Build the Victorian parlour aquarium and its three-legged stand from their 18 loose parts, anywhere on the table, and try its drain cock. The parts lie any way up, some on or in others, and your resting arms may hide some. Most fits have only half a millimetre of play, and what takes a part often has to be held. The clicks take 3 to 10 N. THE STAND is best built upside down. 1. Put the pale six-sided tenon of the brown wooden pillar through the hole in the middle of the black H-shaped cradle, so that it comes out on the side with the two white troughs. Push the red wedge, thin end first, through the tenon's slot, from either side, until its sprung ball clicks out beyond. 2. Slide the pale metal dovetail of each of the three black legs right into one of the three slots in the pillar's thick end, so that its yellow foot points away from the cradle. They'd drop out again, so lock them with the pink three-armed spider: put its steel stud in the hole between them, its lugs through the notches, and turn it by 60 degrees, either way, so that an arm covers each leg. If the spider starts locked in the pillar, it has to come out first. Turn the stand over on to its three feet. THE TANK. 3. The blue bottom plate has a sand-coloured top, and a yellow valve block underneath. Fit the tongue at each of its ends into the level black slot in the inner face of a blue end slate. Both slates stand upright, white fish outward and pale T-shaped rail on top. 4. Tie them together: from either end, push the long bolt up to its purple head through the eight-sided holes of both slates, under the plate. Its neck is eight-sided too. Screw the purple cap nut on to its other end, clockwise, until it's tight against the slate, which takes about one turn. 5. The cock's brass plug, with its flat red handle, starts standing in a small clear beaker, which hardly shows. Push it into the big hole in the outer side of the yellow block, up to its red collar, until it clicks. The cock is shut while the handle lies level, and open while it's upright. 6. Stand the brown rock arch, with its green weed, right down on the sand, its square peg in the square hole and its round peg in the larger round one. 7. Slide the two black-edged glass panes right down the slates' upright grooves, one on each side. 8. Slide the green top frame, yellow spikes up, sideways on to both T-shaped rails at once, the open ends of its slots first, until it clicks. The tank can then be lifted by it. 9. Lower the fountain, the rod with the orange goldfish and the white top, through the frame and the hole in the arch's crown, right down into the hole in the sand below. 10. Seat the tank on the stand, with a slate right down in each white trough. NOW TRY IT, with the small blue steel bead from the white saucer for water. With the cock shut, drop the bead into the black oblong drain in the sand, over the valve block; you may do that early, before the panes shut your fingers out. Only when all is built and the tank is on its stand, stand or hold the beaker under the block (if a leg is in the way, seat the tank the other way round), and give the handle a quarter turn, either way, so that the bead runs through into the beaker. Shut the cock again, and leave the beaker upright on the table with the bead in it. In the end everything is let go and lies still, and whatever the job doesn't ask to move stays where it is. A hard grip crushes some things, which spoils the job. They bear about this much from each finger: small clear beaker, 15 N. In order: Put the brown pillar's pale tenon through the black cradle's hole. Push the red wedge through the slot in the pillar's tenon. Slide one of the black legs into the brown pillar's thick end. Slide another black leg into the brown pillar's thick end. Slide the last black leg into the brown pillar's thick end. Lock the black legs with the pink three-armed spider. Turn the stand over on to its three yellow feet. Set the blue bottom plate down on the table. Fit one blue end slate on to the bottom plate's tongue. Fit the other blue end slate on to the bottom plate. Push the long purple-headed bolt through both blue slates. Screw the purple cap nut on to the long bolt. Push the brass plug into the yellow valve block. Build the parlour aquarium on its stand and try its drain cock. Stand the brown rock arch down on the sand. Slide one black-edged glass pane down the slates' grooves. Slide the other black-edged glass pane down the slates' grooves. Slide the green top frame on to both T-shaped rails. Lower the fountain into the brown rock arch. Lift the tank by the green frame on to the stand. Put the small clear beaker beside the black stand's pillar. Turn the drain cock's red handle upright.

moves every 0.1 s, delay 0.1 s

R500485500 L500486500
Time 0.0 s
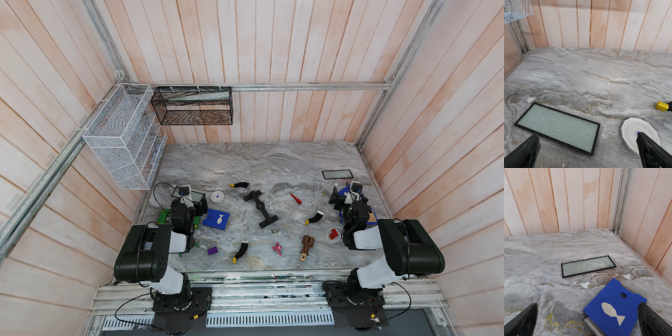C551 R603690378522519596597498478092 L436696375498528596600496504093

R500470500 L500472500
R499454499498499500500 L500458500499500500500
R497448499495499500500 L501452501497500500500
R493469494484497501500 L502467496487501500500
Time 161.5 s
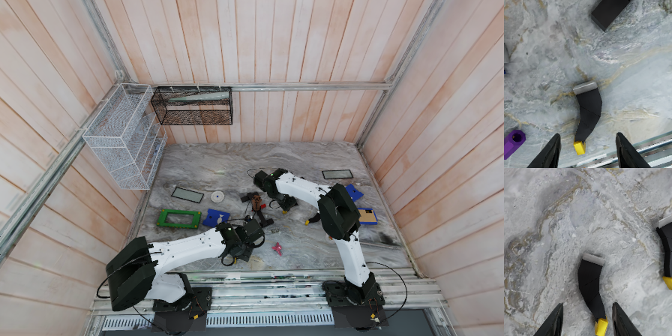C551 R543706372545585526551499414045 L490705320508597524592502462052

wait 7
R499502499
R498504498498500501500
R497505497
R497504497
R498505497
R498505497
R498505497497500501500
R498505497497500501500
R498505497
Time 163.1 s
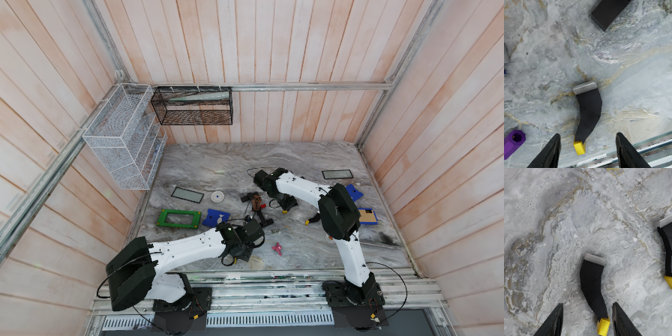C551 R543705373544585527551501414045 L490705320508597524592502462052

R498506496497500501500
R499506496497500501500
R499506496497500501500
R499506496497500501500
R499506496497499501500
R499506496
R499506496
R499506496
R499506496
R499505497
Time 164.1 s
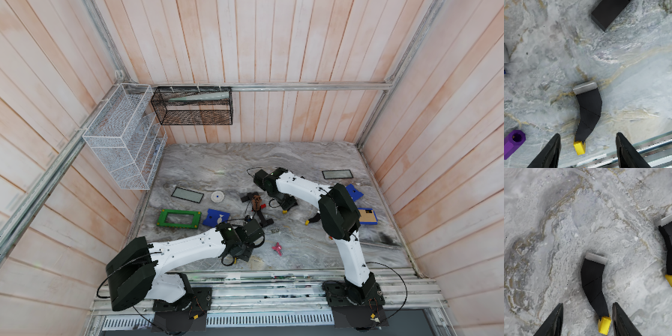C551 R542706373543586526551500414045 L490705320508597524592502462052

R500505497
R500504498
R501503498
R501503498
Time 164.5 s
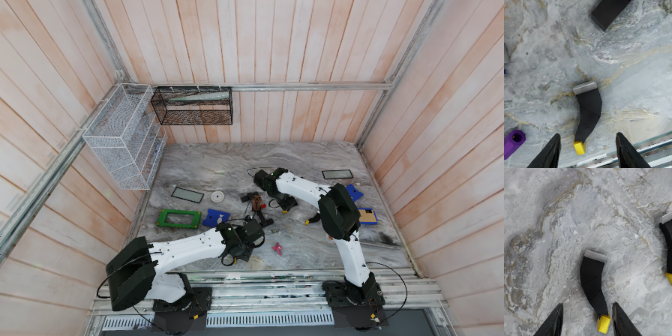C551 R542706372543587525551500414045 L490705320508597524592502462052

R501503499
R501502499
R501502499
R501502499
R504510500500500499500
R506517501500501498500
R506517501
R506516504
R506517504
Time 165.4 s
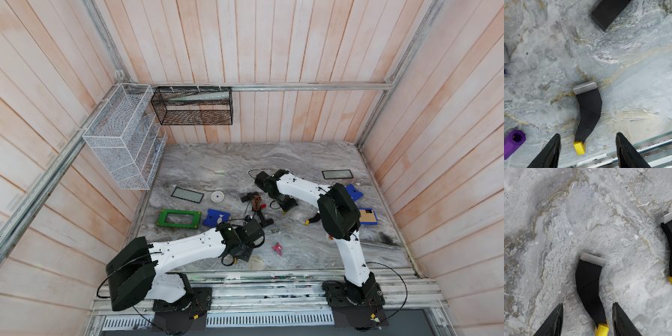C551 R544709372543587525550500414045 L490705320508597524592502462052

R506518504
R505515503
R504515503500499497500
R505516502500499497500
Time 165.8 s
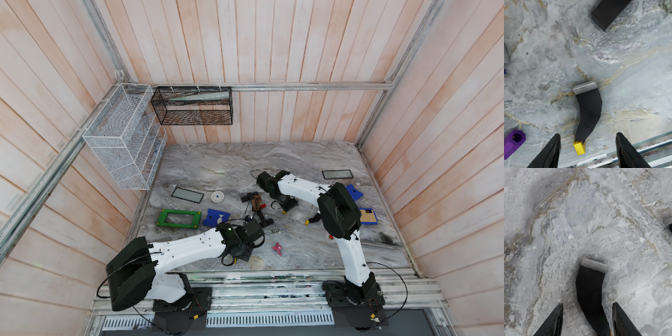C551 R545711373542587526550501413045 L490705320508597524592502462052

R506517502500499496500
R508518503499499496500
R507515503499499496500
R506514502499499496500
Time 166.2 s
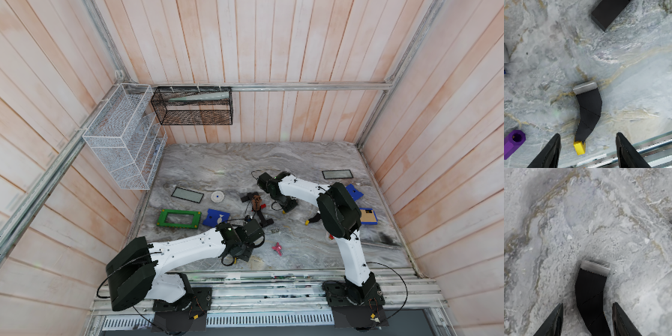C551 R546714374542587526550502413045 L490705320508597524592502462052

R505512501499499496500
R504511500499499496500
R504510499499499496500
R504510499499499496500
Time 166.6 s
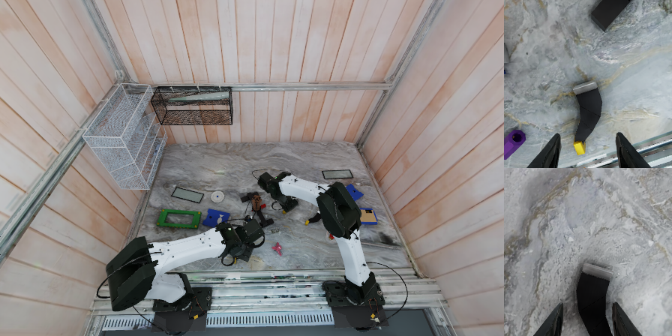C551 R546714374542587526550502414045 L490705320508597524592502462052

R505510499499499496500
R504510499499499496500
R504510499499499496500
R504509499499500496500
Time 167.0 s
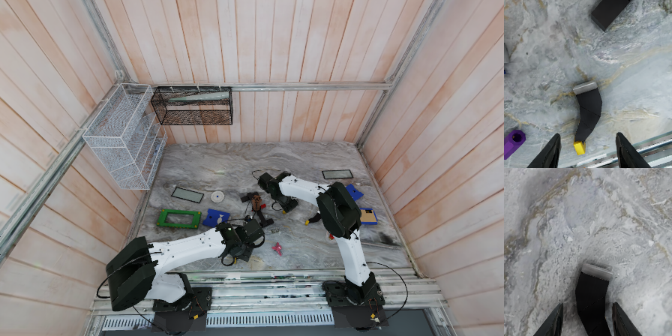C551 R546714374542587526550502414045 L490705320508597524592502462052

R504509499499500496500
R504509499499500496500
R504509499499500496500
R504509499499500496500
R504507499499500496500
R503504500500499497500
R502501500
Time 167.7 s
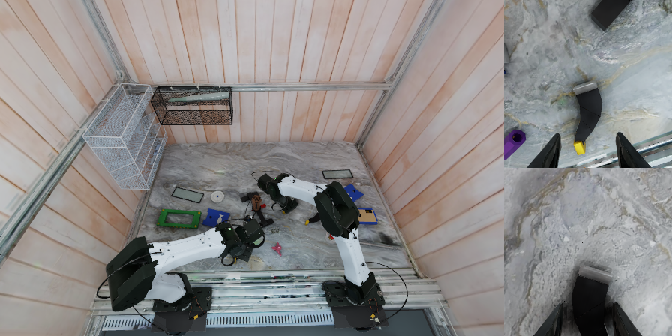C551 R546716374544586525550500414045 L490705320508597524592502462052

hold
hold
hold
hold
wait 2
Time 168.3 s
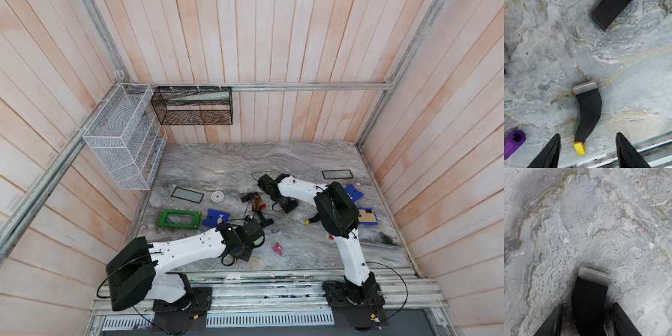C551 R547716374545586526551500414045 L490705320508597524592502462052

hold
hold
R499501500500500500466
R499501500500500500466
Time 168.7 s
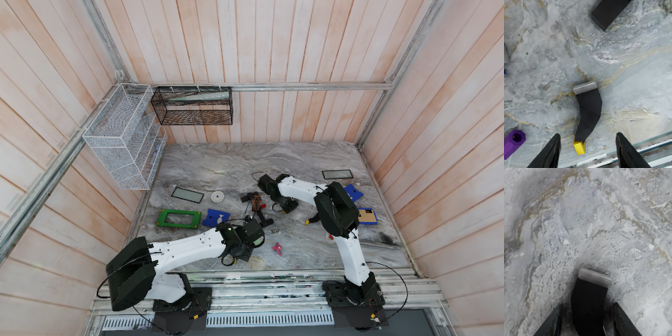C551 R547716374545585526551499414030 L490705320508597524592502462052

R499501500500500501481
R498501500500500501485
R498501499500500501485
R498501500500500501485
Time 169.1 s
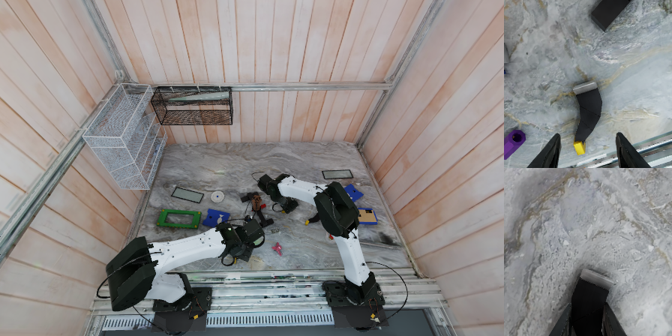C551 R547716374545585526551499414027 L490705320508597524592502462052

hold
R498501499
hold
hold
R498501500
R498501500
hold
R498501499
R498501499
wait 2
R499494500 L492492509500501498500
R499487500 L484483519500503495500
R499479499 L478476526501505493500
R499479499 L485478519501506493500
R498472500 L488478516502510493500
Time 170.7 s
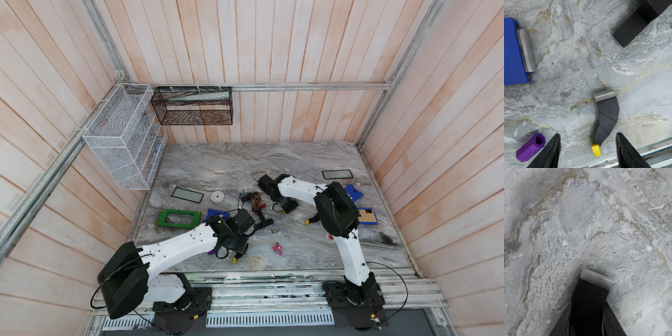C551 R548716374546585525551498414027 L484702327512596525593498465052

R496465502500499502490 L488477518503511493500
R495459503501498503490 L484472524504510492500
R496463502501498503490 L490474519504509493500
R496465500500494504490 L491474519506511493500
